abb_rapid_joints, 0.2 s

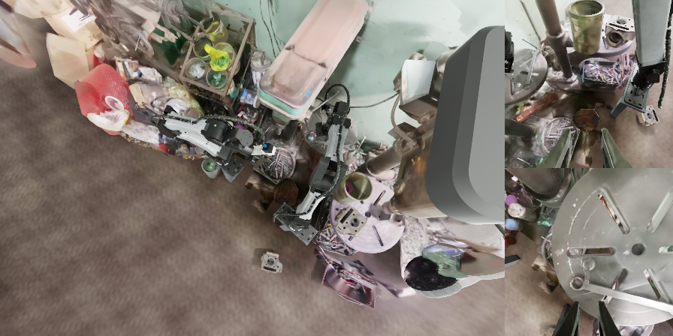R joints 22 116 97 -56 -9 -23, 409 -44 564, 18 23 -96, 73 -68 -3, 19. L joints -69 32 46 -46 -4 -3, 92 34 708, 37 -76 -54, -90 -44 0, 30. Camera -171 -114 1680, 19 17 -97, 67 -74 0
T_ROB_R: MoveAbsJ [22.4,116.2,97.3,-55.8,-8.6,-23.5], vmax, fine, tool0;
T_ROB_R: g_MoveTo 19.3;
T_ROB_L: MoveAbsJ [-68.8,31.9,45.6,-46.3,-4.0,-2.8], vmax, fine, tool0;
T_ROB_L: g_MoveTo 29.9;

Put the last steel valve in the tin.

T_ROB_R: MoveAbsJ [22.7,116.1,98.0,-55.8,-7.8,-23.9], vmax, fine, tool0;
T_ROB_R: g_MoveTo 19.6;
T_ROB_L: g_MoveTo 29.7;
